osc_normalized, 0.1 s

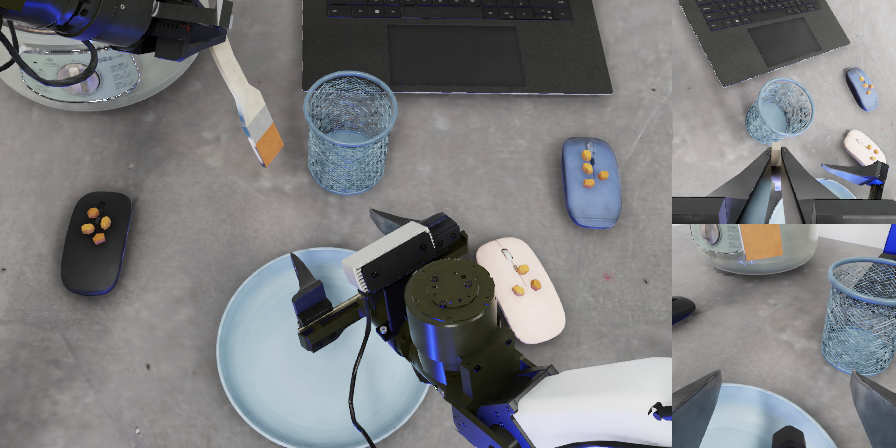R 369 -26 74, 79 50 -34, 54 -84 -1, 81. L 456 76 246, 40 -58 -71, -48 -79 38, 4. Camera 5 3 727, 51 -4 -86, -1 -100 3

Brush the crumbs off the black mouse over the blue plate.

[-0.027, 0.059, -0.004, -0.005, 0.003, -0.039, -0.81, 0.001, 0.021, -0.004, -0.018, 0.018, 0.013, 1.00]
